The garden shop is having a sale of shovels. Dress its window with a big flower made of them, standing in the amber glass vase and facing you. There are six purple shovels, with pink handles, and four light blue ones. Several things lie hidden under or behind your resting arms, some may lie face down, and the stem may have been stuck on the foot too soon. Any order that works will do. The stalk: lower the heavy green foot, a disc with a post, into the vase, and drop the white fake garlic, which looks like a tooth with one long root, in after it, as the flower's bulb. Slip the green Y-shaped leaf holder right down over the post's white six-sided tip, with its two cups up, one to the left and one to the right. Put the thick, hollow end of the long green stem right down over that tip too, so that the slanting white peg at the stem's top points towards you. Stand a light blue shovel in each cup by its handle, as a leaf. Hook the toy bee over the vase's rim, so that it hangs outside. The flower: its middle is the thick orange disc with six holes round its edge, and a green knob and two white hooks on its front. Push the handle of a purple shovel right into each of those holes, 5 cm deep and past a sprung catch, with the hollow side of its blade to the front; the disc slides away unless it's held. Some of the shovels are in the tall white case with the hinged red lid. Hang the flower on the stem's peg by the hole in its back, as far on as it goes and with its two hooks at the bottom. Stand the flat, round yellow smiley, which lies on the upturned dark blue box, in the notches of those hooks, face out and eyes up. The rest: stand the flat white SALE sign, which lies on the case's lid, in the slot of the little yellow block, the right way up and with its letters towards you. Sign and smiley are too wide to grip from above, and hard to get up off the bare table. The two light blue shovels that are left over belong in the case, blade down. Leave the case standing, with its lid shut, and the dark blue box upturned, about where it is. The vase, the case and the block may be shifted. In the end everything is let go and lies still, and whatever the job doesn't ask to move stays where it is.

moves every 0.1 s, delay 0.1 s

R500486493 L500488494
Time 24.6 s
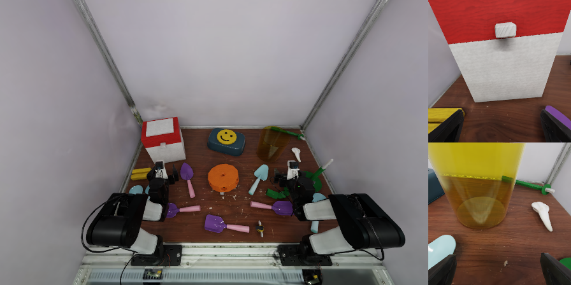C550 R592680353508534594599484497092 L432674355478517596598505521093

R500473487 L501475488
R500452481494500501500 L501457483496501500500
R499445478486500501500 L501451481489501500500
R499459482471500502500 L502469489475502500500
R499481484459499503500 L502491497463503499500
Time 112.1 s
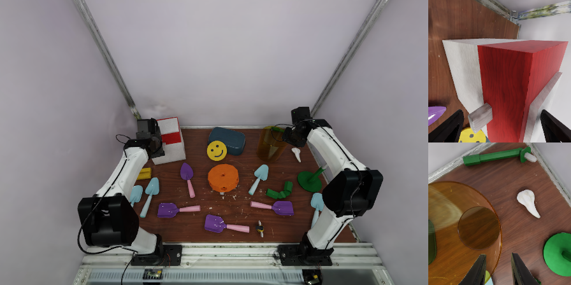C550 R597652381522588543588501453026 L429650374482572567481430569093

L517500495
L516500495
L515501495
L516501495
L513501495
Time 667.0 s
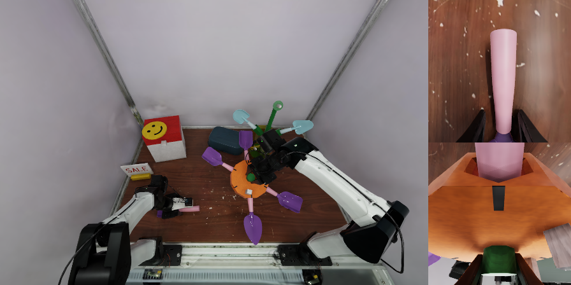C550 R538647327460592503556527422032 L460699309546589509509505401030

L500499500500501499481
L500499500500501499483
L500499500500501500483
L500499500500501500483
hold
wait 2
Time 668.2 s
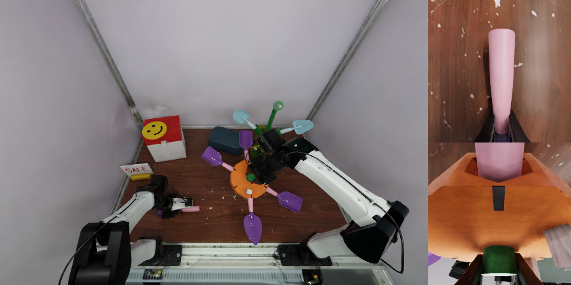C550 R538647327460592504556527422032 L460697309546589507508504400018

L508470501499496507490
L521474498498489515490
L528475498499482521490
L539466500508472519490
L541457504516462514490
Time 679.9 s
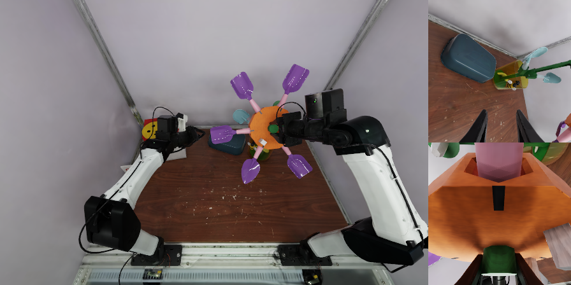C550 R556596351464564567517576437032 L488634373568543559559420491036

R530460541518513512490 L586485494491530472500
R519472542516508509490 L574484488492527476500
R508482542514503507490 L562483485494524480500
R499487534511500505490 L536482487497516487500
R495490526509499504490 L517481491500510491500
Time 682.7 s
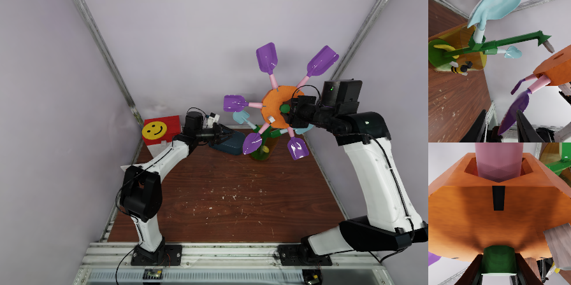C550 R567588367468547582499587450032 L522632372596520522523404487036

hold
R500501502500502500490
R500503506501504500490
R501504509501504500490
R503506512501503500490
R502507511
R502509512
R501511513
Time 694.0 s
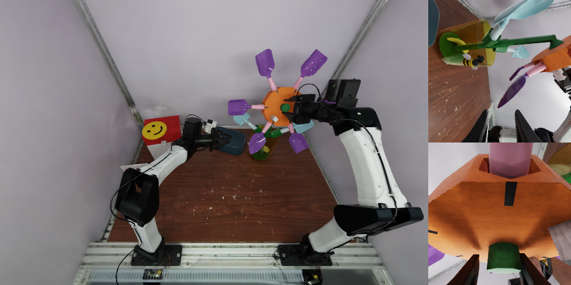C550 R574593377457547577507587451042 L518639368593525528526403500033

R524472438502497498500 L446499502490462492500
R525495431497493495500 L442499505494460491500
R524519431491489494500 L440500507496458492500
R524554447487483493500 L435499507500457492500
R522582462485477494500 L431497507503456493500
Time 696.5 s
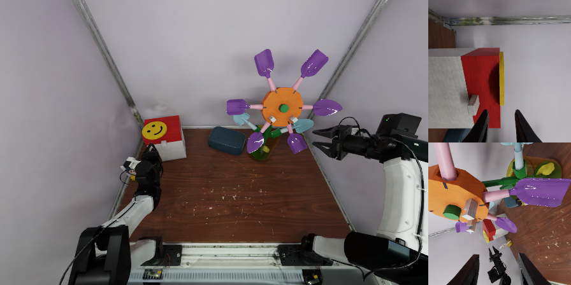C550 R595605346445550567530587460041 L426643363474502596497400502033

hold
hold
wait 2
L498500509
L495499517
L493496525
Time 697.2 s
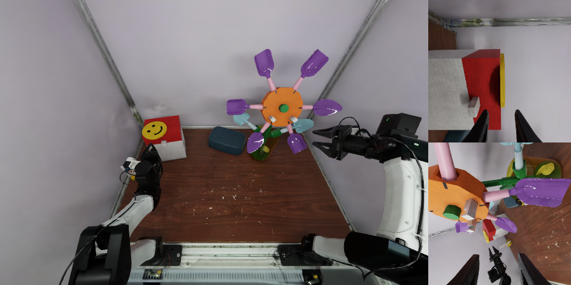C550 R595605346445550567530587460041 L425645363473504596497400503033

L494487527
L497481521504501500500
L499484518504502500500
L500487516503502500500
L500491516503502500500
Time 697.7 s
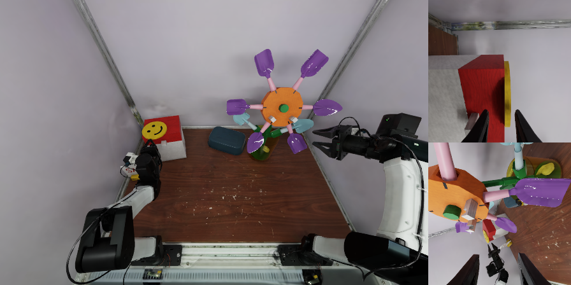C550 R595605346445550567530587460041 L422645371470505595497400504033

L501491513503502500500
L501490512503503500500
L501488512503503500500
L501489513503502500500
L502490514503502500500
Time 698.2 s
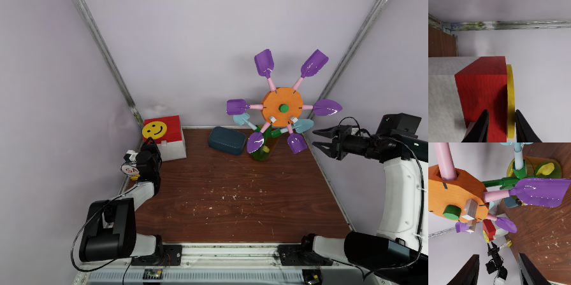C550 R595605346445550567530587460041 L421646374470505595497400505033

L502491511503502500500
L503490508503502500500
L503490505503502500500
L503490505503502500500
L503490505503502500500
L503490505502502500500
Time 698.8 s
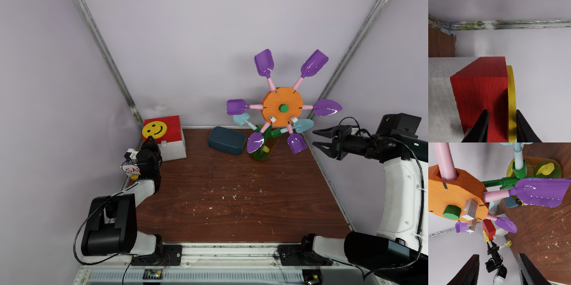C550 R595605346445550567530587460041 L420646376471505595497400504033

L503491504502502500500
L502494502
L502499501
hold
hold
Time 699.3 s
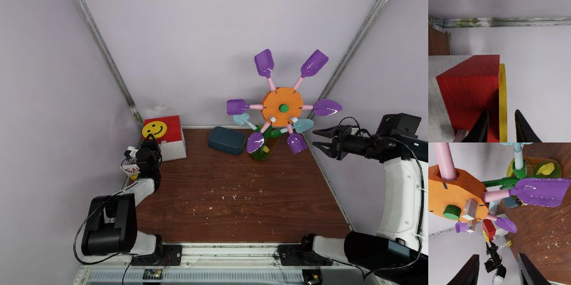C550 R595605346445550567530587460041 L421644378472503596497400502033

hold
L500500500500500500467
L500500500500500500467
L500500500500500500487
L500505499498500500493
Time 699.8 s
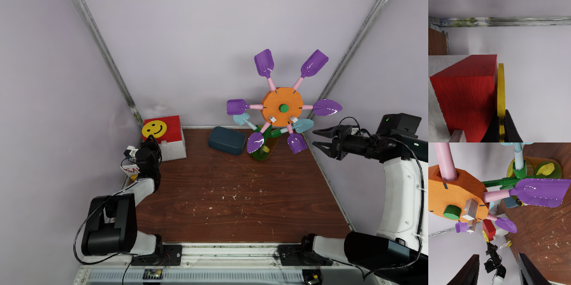C550 R595605346445550567530587460041 L421642378472501596497400500008

L500505499498500500493
L500503499499500500493
L500502499
L500502499
L500502499
L500502499
L500502499
L500502499
L500502499
L500502499
L500502499
L500502499
L500502499
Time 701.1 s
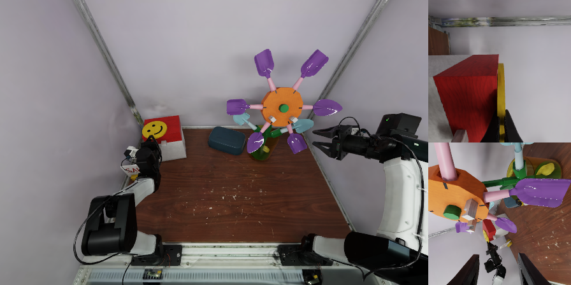C550 R595605346445550567530587460041 L421643378472502596497400501008

L500502500
L500502500
L500502500
L500502500
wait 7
L500490497
L501478494
L508457490503503501493
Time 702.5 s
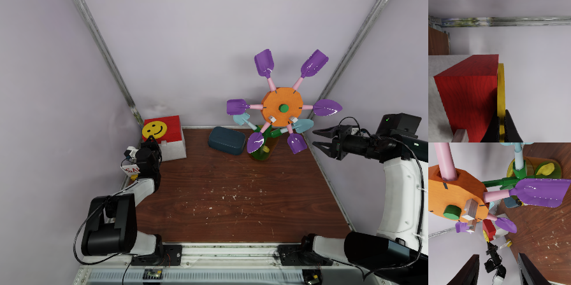C550 R595605346445550567530587460041 L421643377472503596497400502008

L515437489507505502493
L528418490514509504493
L538408490517511505493
L550410490518515506493
L555414489517517507493
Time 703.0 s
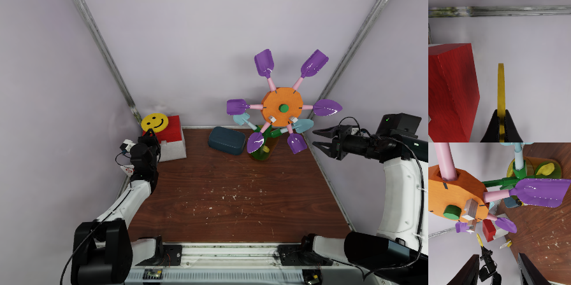C550 R595605346445550567530587460041 L429624373481495598499400495008

L559419489517519508493
L563422489517520508493
L568426489517521509493
L571429489517522509493
L574435490517522510493
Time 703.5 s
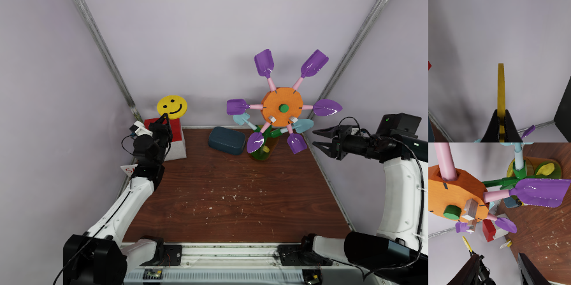C550 R595605346445550567530587460041 L454601372508480598505402479008

L577443492517522510493
L580454493516522510493
L581457492517522510493
L581458489519521509493
L580457486521520508493
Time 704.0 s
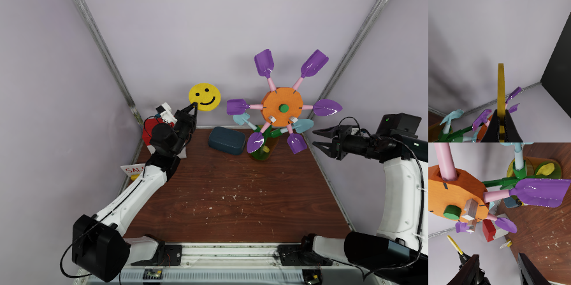C550 R595605346445550567530587460041 L486589373540472587508406466008

L580461482523519507493
L579465481523519506493
L579470479524518505493
L578474478525517504493
L577479475527516503493
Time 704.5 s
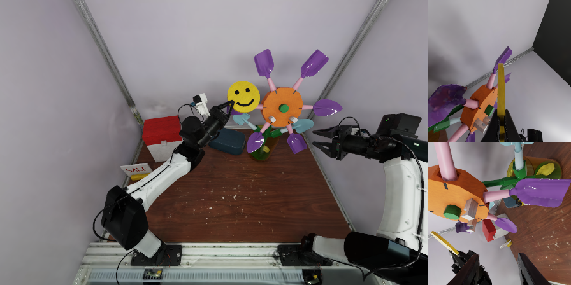C550 R595605346445550567530587460041 L521586371566466568508414449008

L575483472529515502493
L570487471531513500493
L566490470532511499493
L550491480530508496493
L535490491527505495493
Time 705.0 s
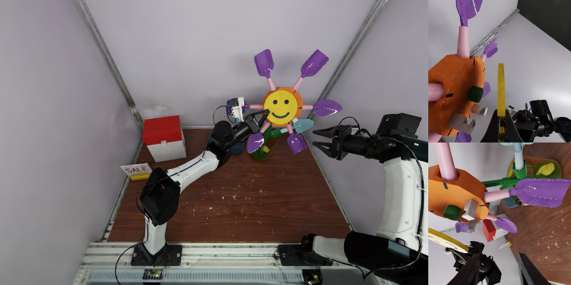C550 R595605346445550567530587460041 L551592366580460545503428431008

L515487505520502494493
L503483512515500493493
L495479507511499493493
L492477503509499493493
L493478496508500494493
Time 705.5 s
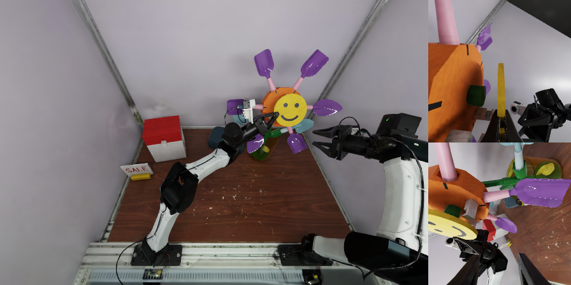C550 R595605346445550567530587460041 L562597369582454534499440420008

L495478494507500494493
L496480495507500495493
L496481496506499495493
L497484496505499496493
L498491498503499497493
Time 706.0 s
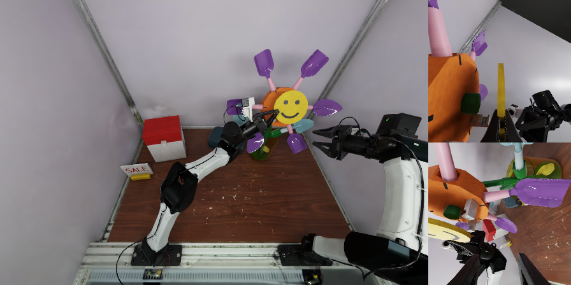C550 R595605346445550567530587460041 L561592369581450531497444417008

L500497500
L501501500
L501502500
L501502500
L500502501
hold
L500502501
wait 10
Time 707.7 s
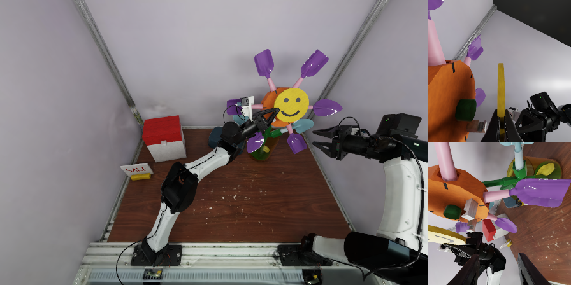C550 R595605346445550567530587460041 L560591368580447530497446416008

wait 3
L499500504
L498501509501499498493
L499503512
L498503515501499497493
L496501514501499497493
L495496511502500497493
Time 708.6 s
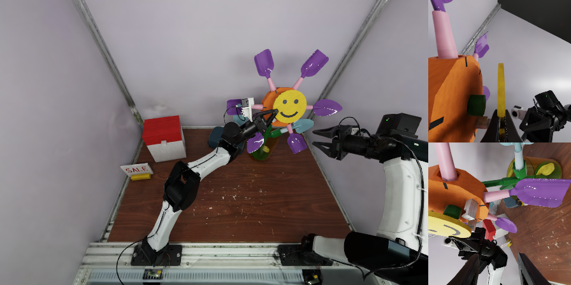C550 R595605346445550567530587460041 L561595372580449532498445416008

L495491506503500496493
L496491505503500496493
L496495507502500497493
L496496507502500498493
L496498509
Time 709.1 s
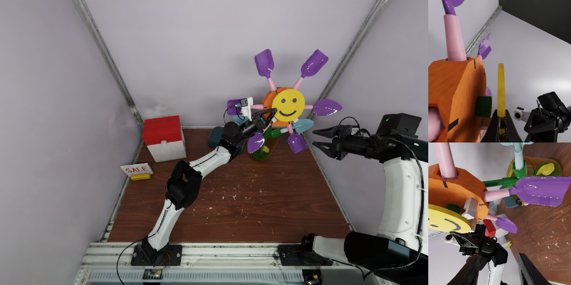C550 R595605346445550567530587460041 L561595374579447532498446416008

L496500511
L496501511
L496502509
L496502509
L496501508
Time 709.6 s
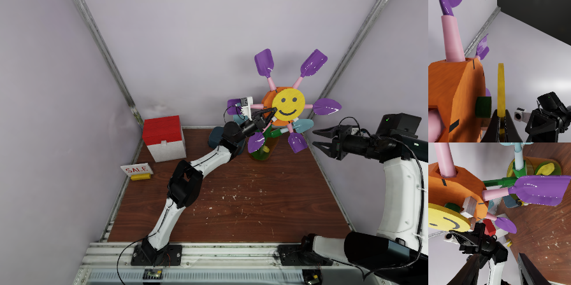C550 R595605346445550567530587460041 L561595375578446531497447415008

L496502508
L496502509
L496501509
L497501507
L500498501
L503498497
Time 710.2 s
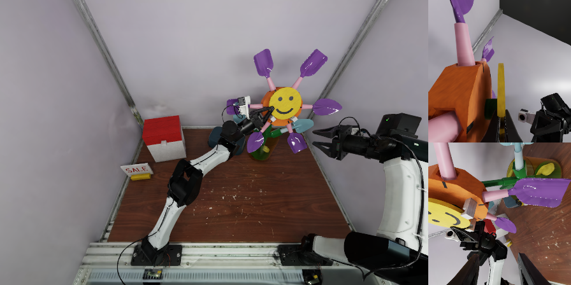C550 R595605346445550567530587460041 L559596378578446532498447415008

L503498497
L503500497
L502501498
L501501499
hold
L501504497
L501507495
L501507496
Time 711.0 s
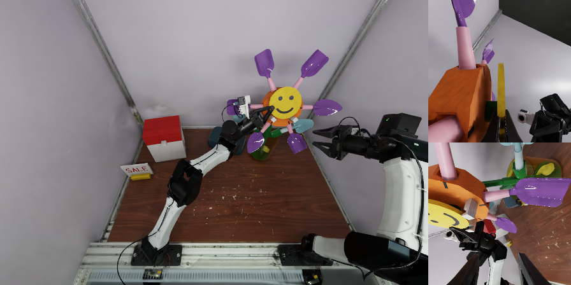C550 R595605346445550567530587460041 L559595378578446532498447415008

L501509495
L501508494500500501493
L501508494
L501508493
L500506493
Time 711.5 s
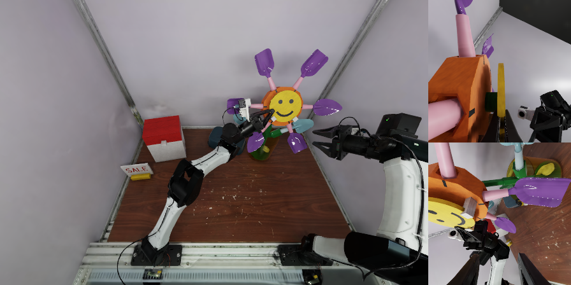C550 R595605346445550567530587460041 L560599377578446531497447415008

L499505493500500501493
L499503495
L499501497
L499501498
L499501498
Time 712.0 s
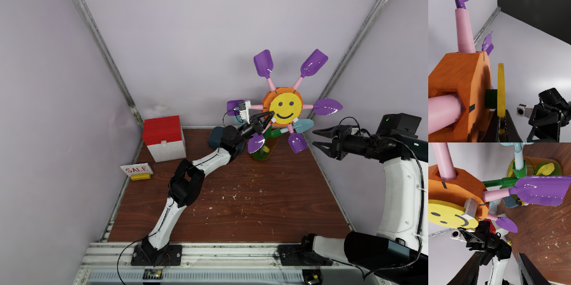C550 R595605346445550567530587460041 L560600375578445530496448415008

L499501498
hold
hold
hold
hold
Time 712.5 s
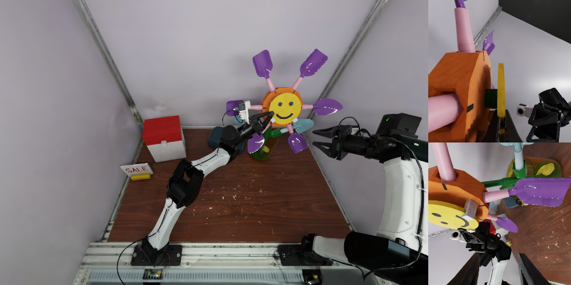C550 R595605346445550567530587460041 L560600375578446531497447415007

hold
hold
L501500499500500501514
L501500499500500501508
L500500499501500500505
L498494498
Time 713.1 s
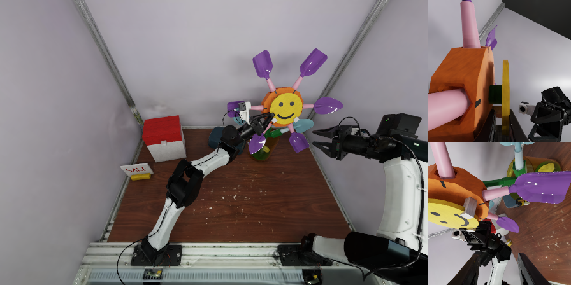C550 R595605346445550567530587460041 L560602375580449532499445416016

L498494498
L498494498
L498494498
L493497497
L489500495
L484503493
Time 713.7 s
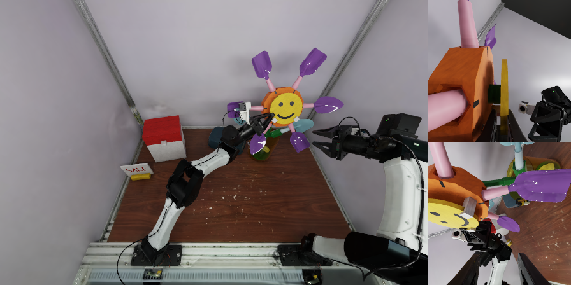C550 R595605346445550567530587460041 L560602375580448532498446416015

L482503492
L481495484
L480487477502500498500
L476474469504500496526
L473461465508499494526
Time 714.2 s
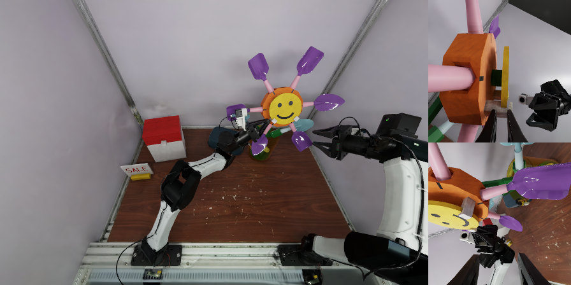C550 R595605346445550567530587460041 L556608371581452534501443418020

L467451463512498493514
L465449462515497493500
L466460461514496495500
L467471461513497496500
L474483470510497497500
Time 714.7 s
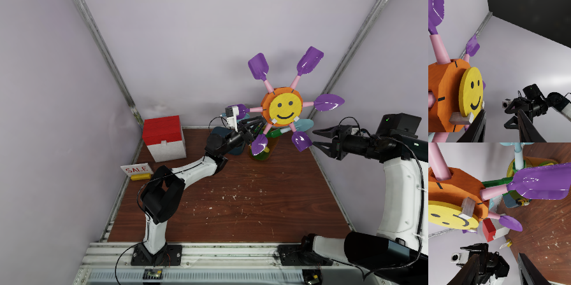C550 R595605346445550567530587460041 L544593358578445531501452412040

L481503478504499500500
L485521484499499503500
L490524489498500503500
L491525497496499503500
L491525503494498503500
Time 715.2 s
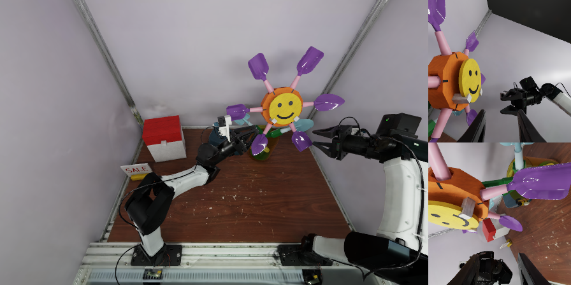C550 R595605346445550567530587460041 L539599351580449532504452413040

L491525504493498503500
L490526510491497503500
L487527517489496503500
L487525519489496502500
L485528523487494503500
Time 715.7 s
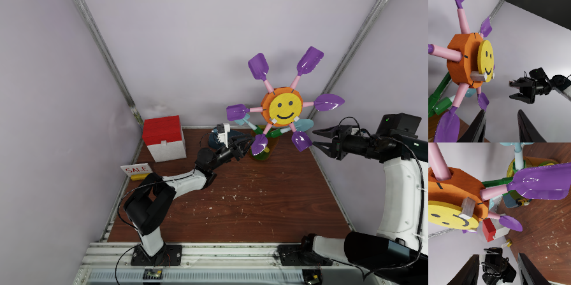C550 R595605346445550567530587460041 L537612353583459539510443419040

L485530525486494503500
L485530524487494503500
L483532527486493503500
L481534529485492503500
L483533528486492502500
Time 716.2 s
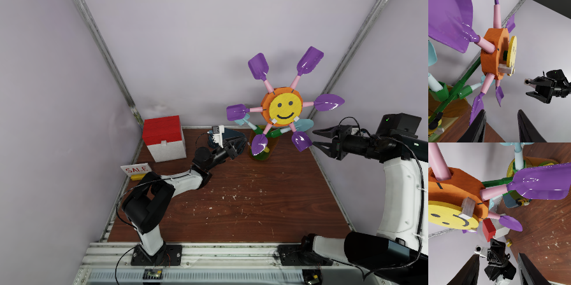C550 R595605346445550567530587460041 L531622360582470549519433428040

L481534529486491502500
L482533527486491502500
L482534526486492502500
L484532524488493502500
L486528521489494502500
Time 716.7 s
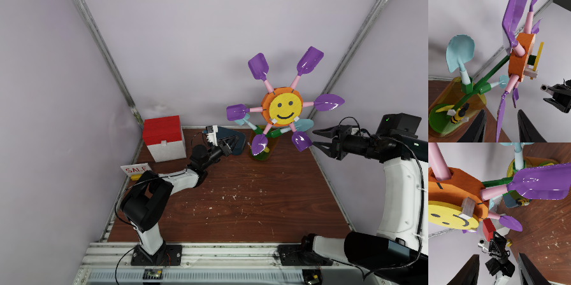C550 R595605346445550567530587460041 L525630367578479559527426438040

L488525518491495501500
L490522515492495501500
L491520513493495500500
L491519512494496500500
L491518512494496500500
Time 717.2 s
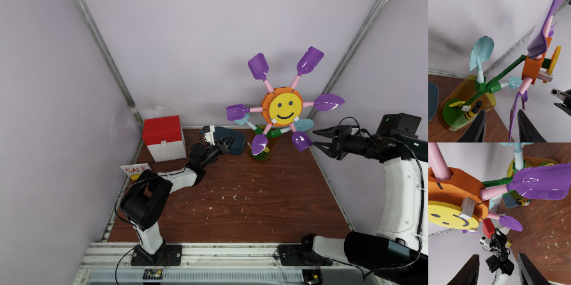C550 R595605346445550567530587460041 L521635372575485565532422446040

L490519513494496500500
L492518512494496500500
L494516510495497500500
L495514508496497500500
L496513507496498499500
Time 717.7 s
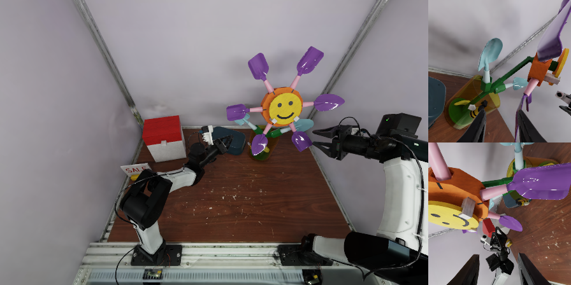C550 R595605346445550567530587460041 L519637374573488567533421449040

L496512507497498499500
L496511507497498499500
L497509506498498499500
L497503503
hold
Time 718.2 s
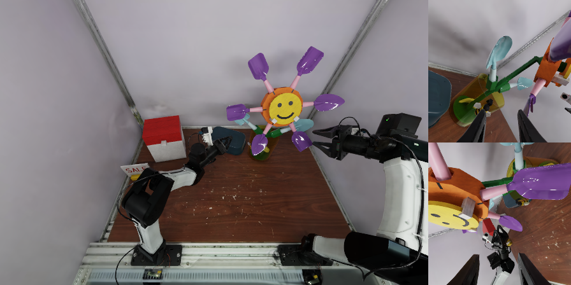C550 R595605346445550567530587460041 L518641375572491569535419453040

L499497500
L500497500
L500498499
hold
hold
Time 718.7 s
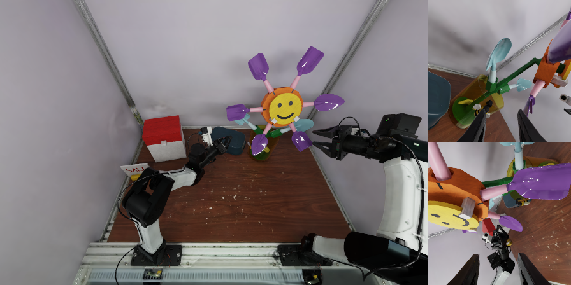C550 R595605346445550567530587460041 L518640375572489569534419452040

hold
hold
hold
hold
hold
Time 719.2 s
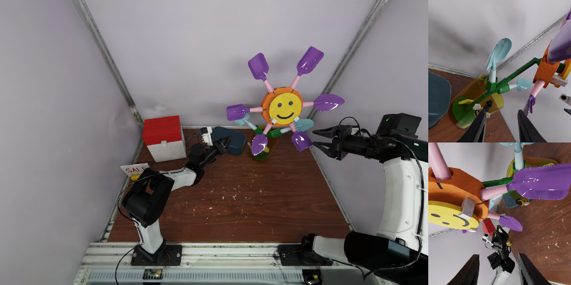C550 R595605346445550567530587460041 L518640375572489569534419452040

hold
hold
hold
hold
hold
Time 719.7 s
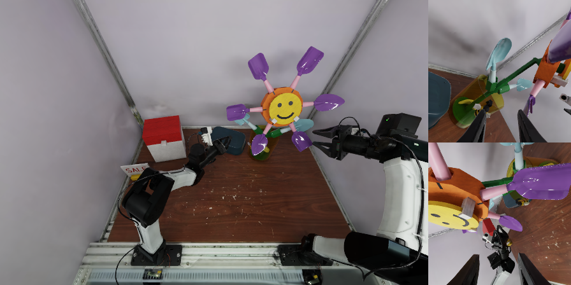C550 R595605346445550567530587460041 L518640375572489569534419452040

hold
hold
hold
hold
hold
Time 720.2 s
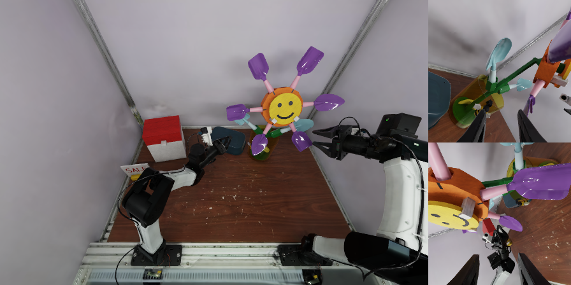C550 R595605346445550567530587460041 L518640375572489569534419452040

done
